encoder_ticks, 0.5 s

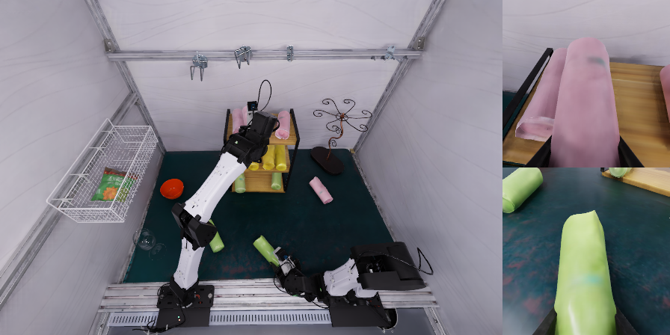R joints 89 91 10 40 43 30, 120 -34 26, 69 54 -47, 62 -79 0, 41. L joints -40 119 142 -52 -41 -21, 475 54 406, 93 8 -37, 9 -100 1, 43. Camera -133 60 892, 65 0 -76, -1 -100 -1
3064,3081,2161,2506,2540,2390,41,1598,3404,3660,1457,1586,1805,43

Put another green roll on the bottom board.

3056,3078,2164,2505,2525,2383,0,1627,3435,3624,1539,1632,1835,61
